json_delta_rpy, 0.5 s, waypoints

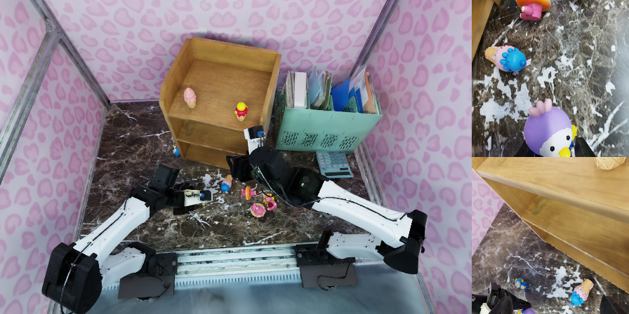R 252 -25 297, 71 49 -51, 34 -87 -36, 66. L 194 124 95, 16 -57 -80, -98 0 -20, 31. Camera -110 2 972, 47 -2 -88, -6 -100 -1

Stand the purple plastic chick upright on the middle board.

{"right": {"position": {"x": -10.5, "y": 5.8, "z": -10.2}, "rotation": {"roll": 13.3, "pitch": -9.3, "yaw": 17.3}, "grip": 0.81}, "left": {"position": {"x": 28.3, "y": -51.4, "z": 73.1}, "rotation": {"roll": -41.7, "pitch": 8.2, "yaw": 10.8}, "grip": 0.00}}
